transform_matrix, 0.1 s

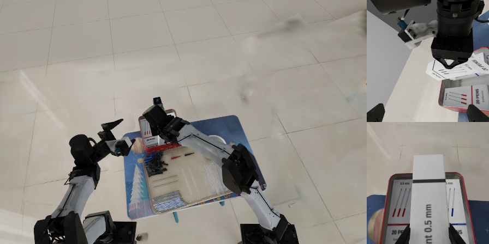R 423 123 151, 69 21 -69, 28 -96 -1, 41. L 330 245 220, 77 -63 -13, -46 -40 -79, 94. Camera -124 13 966, 56 1 -83, 2 -100 0
right matrix: 0.666 0.283 0.690 0.423 0.193 -0.959 0.207 0.123 0.721 -0.005 -0.693 0.151; gripper: 0.041
left matrix: -0.444 -0.464 0.766 0.330 -0.667 -0.400 -0.629 0.245 0.598 -0.790 -0.132 0.220; gripper: 0.094

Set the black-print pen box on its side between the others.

right matrix: 0.664 0.287 0.690 0.425 0.203 -0.958 0.203 0.127 0.719 0.005 -0.695 0.124; gripper: 0.000
